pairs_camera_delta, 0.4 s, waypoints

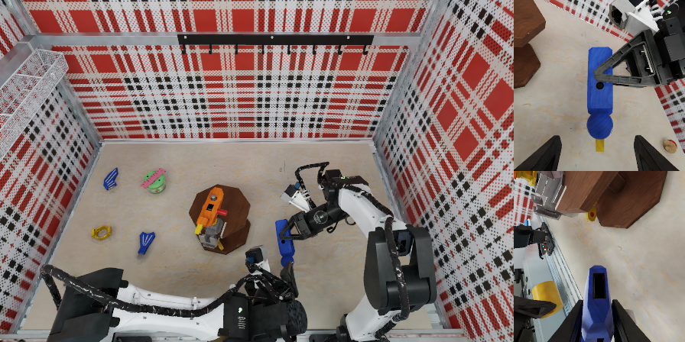R 78 175 809, -78 49 39, 48 6 87, 27. L 52 241 734, 30 -41 86, 87 -25 -42, 64. Camera 876, 1 -64 -77

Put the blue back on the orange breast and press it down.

R: position x=-3 y=-10 z=-11 rotation rx=+1.4 ry=-1.6 rz=+1.9 grip=-27 | L: position x=+14 y=-18 z=+25 rotation rx=+3.4 ry=-0.2 rz=-0.5 grip=+1
